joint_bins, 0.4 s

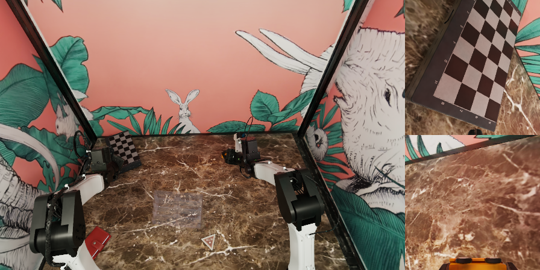R joints 12 121 78 7 -17 22, 542 -140 85, 69 43 -57, 17 -88 -45, 42. L joints 7 105 64 2 0 -56, 496 364 107, 76 10 -64, 60 -49 64, 0. Camera -91 -18 893, 69 0 -73, -2 -100 -2

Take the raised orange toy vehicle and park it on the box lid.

146 115 105 164 139 150 86 126 124 140 101 150 120 0
